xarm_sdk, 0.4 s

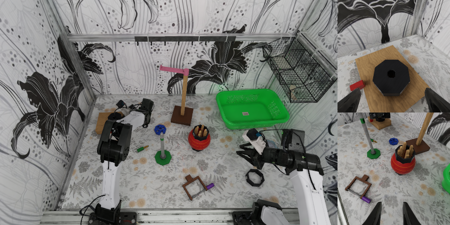R 210 -226 240, 50 65 -57, 79 -62 -1, 32. L 493 329 103, 43 80 -42, 88 -47 1, 91. Camera -143 68 919, 63 0 -78, -1 -100 0
right.set_servo_cartesian([209.8, -226.0, 239.8, -179.4, -55.2, 51.5])
right.set_gripper_position(299)
left.set_servo_cartesian([493.1, 329.2, 103.0, 179.2, -65.2, 62.6])
left.set_gripper_position(844)

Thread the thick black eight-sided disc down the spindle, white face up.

right.set_servo_cartesian([209.7, -226.1, 239.5, -179.4, -55.1, 51.4])
left.set_servo_cartesian([492.3, 333.1, 101.9, 181.1, -65.7, 61.6])
left.set_gripper_position(846)
